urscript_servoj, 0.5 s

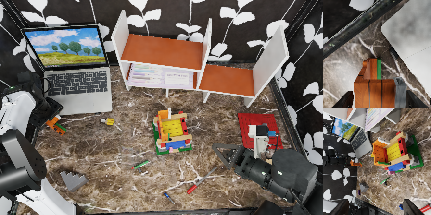R joints 39 34 46 -39 -4 63, 183 -139 270, 64 60 -47, -3 -60 -80, 73. L joints 20 113 91 -56 -9 -35, 390 474 97, 14 21 -97, 83 -56 0, 69. Camera 22 40 818, 49 -2 -87, -3 -100 1
servoj([0.6887, 0.6010, 0.8045, -0.6858, -0.0631, 1.1054]) # right
rq_move(63) # right
servoj([0.3409, 1.9790, 1.5936, -0.9742, -0.1597, -0.6148]) # left
rq_move(73) # left

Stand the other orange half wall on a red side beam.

rq_move(60) # right
servoj([0.3409, 1.9790, 1.5927, -0.9730, -0.1539, -0.6105]) # left
rq_move(159) # left
